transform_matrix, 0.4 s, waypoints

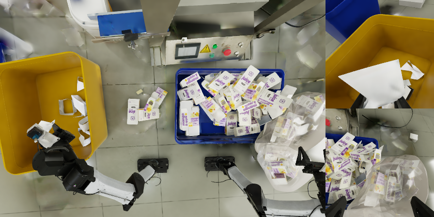R 218 -459 415, 75 -18 -64, -6 -98 20, 95. L 327 620 394, 52 64 -56, 64 -73 -23, 39. Camera 476 221 1063, -11 -6 -99, 0 -100 6
right matrix: 0.661 -0.062 0.748 0.218 0.108 -0.978 -0.176 -0.459 0.743 0.197 -0.640 0.415; gripper: 0.095
left matrix: 0.559 0.644 0.523 0.327 0.238 -0.728 0.642 0.620 0.794 -0.235 -0.560 0.394; gripper: 0.039

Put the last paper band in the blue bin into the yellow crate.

right matrix: 0.660 -0.062 0.748 0.218 0.107 -0.979 -0.176 -0.459 0.743 0.196 -0.639 0.415
left matrix: 0.559 0.644 0.523 0.328 0.245 -0.730 0.638 0.620 0.792 -0.229 -0.566 0.391; gripper: 0.064
